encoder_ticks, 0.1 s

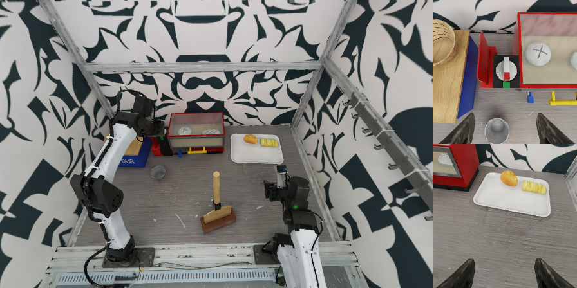R joints -9 32 29 -29 -14 -10, 248 -299 170, 84 12 -54, 15 -99 2, 69. L joints -12 108 116 -62 -8 -11, 474 224 258, 59 1 -81, 1 -100 0, 67. Camera -120 -47 884, 63 -1 -78, -2 -100 0
1947,2418,2374,1714,1884,1937,69,1909,3281,3371,1342,1961,1925,67

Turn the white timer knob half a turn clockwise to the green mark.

1947,2418,2374,1714,1884,1937,70,1902,3228,3307,1348,1958,1917,70
